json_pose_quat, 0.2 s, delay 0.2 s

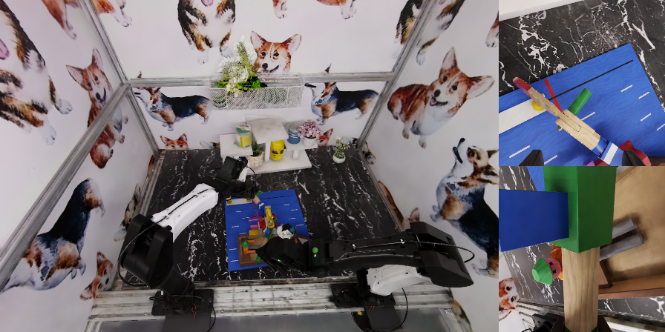R 120 36 107, 39 57 -72, -34 -63 -69, 17. L 348 68 171, 47 -46 -76, -35 -88 32, 55. Camera -145 74 863, 66 -1 -75, -3 -100 -2
{"right": {"position": [0.120, 0.036, 0.107], "rotation": [0.354, -0.896, 0.240, -0.123], "gripper": 0.017}, "left": {"position": [0.348, 0.068, 0.171], "rotation": [0.209, 0.929, -0.124, 0.280], "gripper": 0.055}}

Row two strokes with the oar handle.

{"right": {"position": [0.115, 0.025, 0.096], "rotation": [0.356, -0.900, 0.184, -0.172], "gripper": 0.014}, "left": {"gripper": 0.054}}
